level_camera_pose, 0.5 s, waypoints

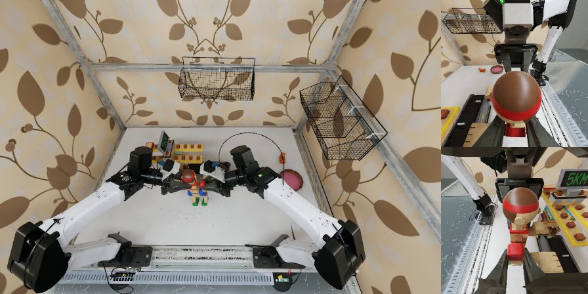R -58 610 312, -89 45 2, 3 2 100, 23. L -118 605 320, 97 22 -7, -7 0 -100, 31. Camera 867, 0 78 63, 100 0 0
R485652328411545502503502600023 L471651330597522493493500400031

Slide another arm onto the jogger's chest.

R485652329411545504505501600000 L471651330597522494493500400006
